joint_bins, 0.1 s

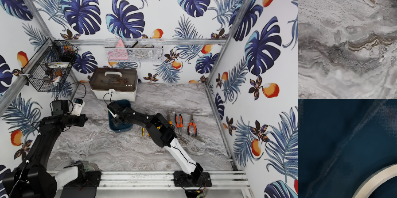R joints 53 139 110 -28 3 3, 371 160 18, 37 39 -84, 74 -68 0, 21. L joints 11 66 53 -44 11 18, 296 326 160, 55 -9 -83, -17 -99 0, 25. Camera -119 -64 882, 62 0 -79, 0 -100 0

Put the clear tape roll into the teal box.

128 126 129 123 128 128 60 128 128 128 128 128 128 68
